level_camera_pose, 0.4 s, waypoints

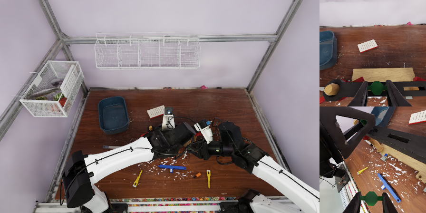R 127 683 331, -82 50 28, 56 56 62, 29. L 32 652 416, -1 54 84, 100 2 0, 29. Camera 886, 0 78 63, 100 0 0
R532671333418550528556556562029 L508663354499554584600502500029

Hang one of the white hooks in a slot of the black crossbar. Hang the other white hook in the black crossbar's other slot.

R532671333418550528556556562016 L508664354499554584600501500016
